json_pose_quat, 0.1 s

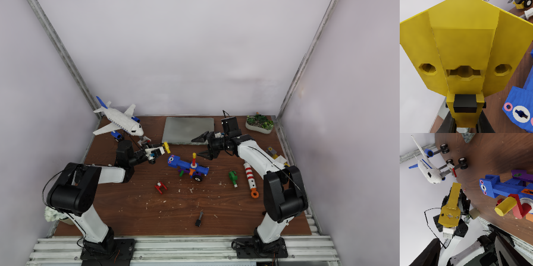R 363 -49 201, 16 87 -46, -49 -33 -81, 66. L 405 111 148, 58 -80 -15, -65 -34 -68, 23. Camera -120 -53 896, 63 -1 -78, -1 -100 1
{"right": {"position": [0.363, -0.049, 0.201], "rotation": [0.516, -0.813, 0.261, 0.065], "gripper": 0.066}, "left": {"position": [0.405, 0.111, 0.148], "rotation": [0.061, 0.500, -0.572, 0.647], "gripper": 0.023}}

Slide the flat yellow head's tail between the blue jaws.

{"right": {"position": [0.353, -0.050, 0.193], "rotation": [0.495, -0.848, 0.192, 0.005], "gripper": 0.067}, "left": {"position": [0.400, 0.122, 0.159], "rotation": [0.043, 0.491, -0.569, 0.658], "gripper": 0.010}}
